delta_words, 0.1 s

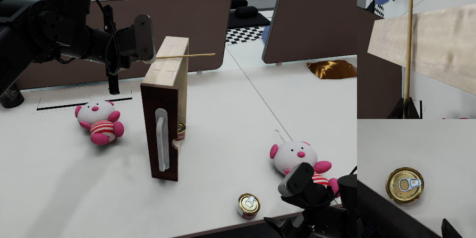R 220 510 245, -53 66 54, 72 1 69, 70. L -93 267 477, 51 57 64, 8 71 -70, 3. Camera 598, 0 69 73, 100 0 0

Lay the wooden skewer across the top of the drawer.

R right 0 tipaway 0 open 1 L close 3
